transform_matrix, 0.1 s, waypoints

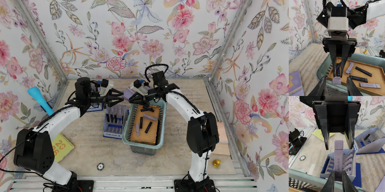R 362 11 251, -8 94 -32, 100 7 -4, 12. L 361 58 285, 12 -99 -12, -99 -13 3, 34. Camera -123 -61 884, 63 0 -78, 0 -100 -1
right matrix: 0.014 0.997 -0.076 0.362 0.326 0.068 0.943 0.011 0.945 -0.039 -0.324 0.251; gripper: 0.012
left matrix: 0.048 -0.991 0.122 0.361 -0.111 -0.127 -0.986 0.058 0.993 0.034 -0.116 0.285; gripper: 0.034

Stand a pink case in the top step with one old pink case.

right matrix: -0.010 0.996 -0.085 0.363 0.308 0.084 0.948 0.009 0.951 -0.016 -0.308 0.258; gripper: 0.008
left matrix: 0.020 -0.996 0.092 0.359 -0.092 -0.094 -0.991 0.055 0.996 0.011 -0.093 0.291
